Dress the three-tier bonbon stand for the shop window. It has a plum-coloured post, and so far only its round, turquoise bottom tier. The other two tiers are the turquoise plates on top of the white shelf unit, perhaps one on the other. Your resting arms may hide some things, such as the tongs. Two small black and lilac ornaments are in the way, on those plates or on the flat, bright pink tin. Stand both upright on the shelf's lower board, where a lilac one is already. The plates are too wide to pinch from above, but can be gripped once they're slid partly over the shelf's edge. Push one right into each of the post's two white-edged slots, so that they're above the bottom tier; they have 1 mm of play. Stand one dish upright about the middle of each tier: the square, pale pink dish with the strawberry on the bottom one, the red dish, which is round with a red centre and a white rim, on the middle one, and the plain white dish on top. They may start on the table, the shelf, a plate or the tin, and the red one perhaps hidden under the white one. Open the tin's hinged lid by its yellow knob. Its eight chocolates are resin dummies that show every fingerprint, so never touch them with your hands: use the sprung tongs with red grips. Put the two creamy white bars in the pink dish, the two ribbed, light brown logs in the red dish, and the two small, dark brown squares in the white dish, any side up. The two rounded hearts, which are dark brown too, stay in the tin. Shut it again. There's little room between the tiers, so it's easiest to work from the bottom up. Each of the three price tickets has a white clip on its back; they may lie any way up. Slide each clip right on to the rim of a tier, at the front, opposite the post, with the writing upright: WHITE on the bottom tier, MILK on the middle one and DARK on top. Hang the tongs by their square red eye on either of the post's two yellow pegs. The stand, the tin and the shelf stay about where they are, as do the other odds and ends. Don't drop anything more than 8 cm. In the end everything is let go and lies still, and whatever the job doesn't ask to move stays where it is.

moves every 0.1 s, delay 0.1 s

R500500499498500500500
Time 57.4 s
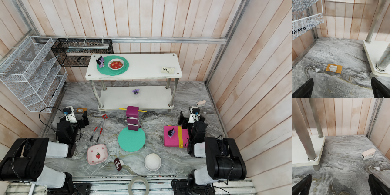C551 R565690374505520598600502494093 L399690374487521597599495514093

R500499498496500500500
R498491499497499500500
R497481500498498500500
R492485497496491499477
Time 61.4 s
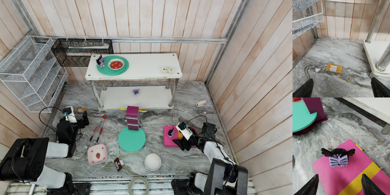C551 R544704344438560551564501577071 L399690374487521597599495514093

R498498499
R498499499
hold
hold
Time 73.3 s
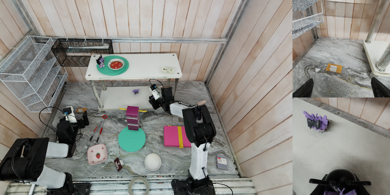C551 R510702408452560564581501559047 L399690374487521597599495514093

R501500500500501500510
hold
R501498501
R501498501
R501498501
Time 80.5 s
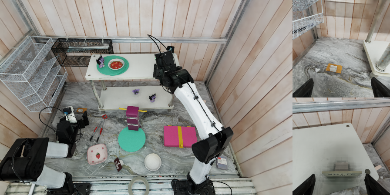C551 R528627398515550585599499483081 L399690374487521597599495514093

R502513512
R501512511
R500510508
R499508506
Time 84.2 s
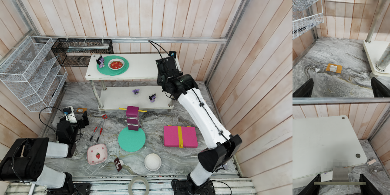C551 R531629385517552584598497483064 L399690374487521597599495514093

R503520479509503506500
R501526484509502506500
R501527487510502506500
R501525489510502507500
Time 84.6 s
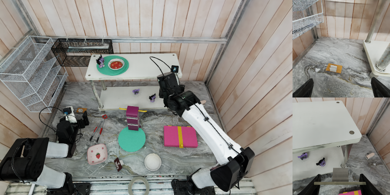C551 R533642377518551584598497481064 L399690374487521597599495514093

R500515493510502507500
R500515494510502507500
R500519494510502507500
R500523493508501506500
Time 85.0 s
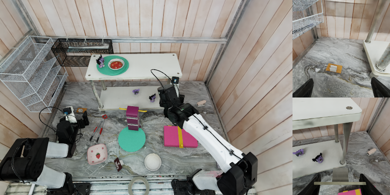C551 R534652374519549585598499479064 L399690374487521597599495514093

R501525493508501506500
R500525494508501506500
R500524493508501506500
R500525494508501506500
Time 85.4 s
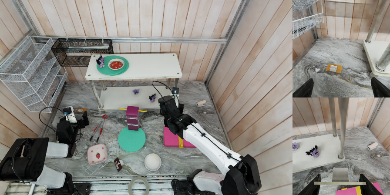C551 R536666370519549585598499478064 L399690374487521597599495514093

R501526494509502507500
R501523495509502507500
R500524495509501507500
R499524496509501507500
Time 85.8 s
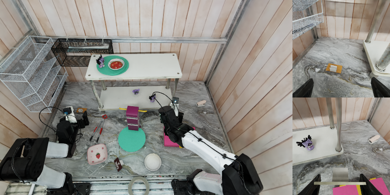C551 R537678367520549585597500477064 L399690374487521597599495514093

R499523496509501507500
R500526495506501505500
R500527495504500504500
R501528494503500502500
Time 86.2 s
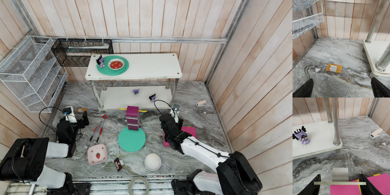C551 R539689364520548586597502476064 L399690374487521597599495514093

R500525494502500502500
R499515496503500503500
R499510497503500503500
R500509496502500502500
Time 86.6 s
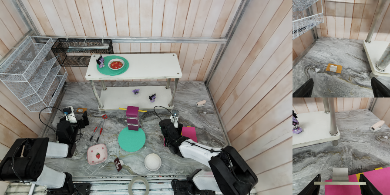C551 R539696363520549585597501476064 L399690374487521597599495514093

R500512495500500501500
R501512495
R501511495500500500500
R501510495500500500500
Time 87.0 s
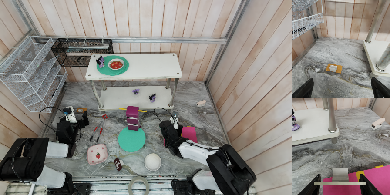C551 R540699362521550584597499476064 L399690374487521597599495514093

R501510495
R501510494500500500500
R501508495
R500505496
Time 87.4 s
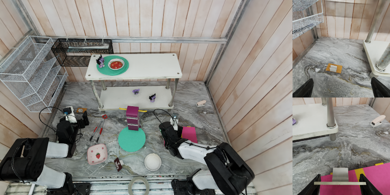C551 R541702361521551583597497477064 L399690374487521597599495514093

R500503497
R500503497
R500503497
R500503497
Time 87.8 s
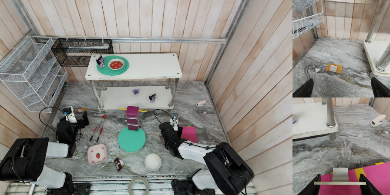C551 R541702360521551583597498477064 L399690374487521597599495514093

R500502498
hold
hold
hold
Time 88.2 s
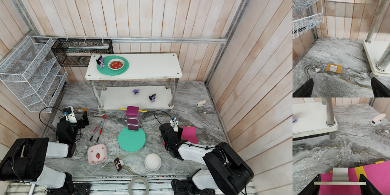C551 R541702360521550584597499476064 L399690374487521597599495514093

hold
hold
hold
R499506500500500501500
R498511500
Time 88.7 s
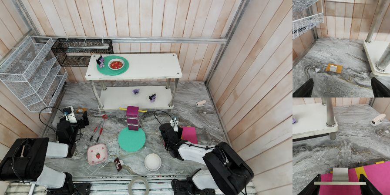C551 R540703360521550584597499476064 L399690374487521597599495514093

R497514500
R497511500
R497506501502500502500
R498503502502500502500
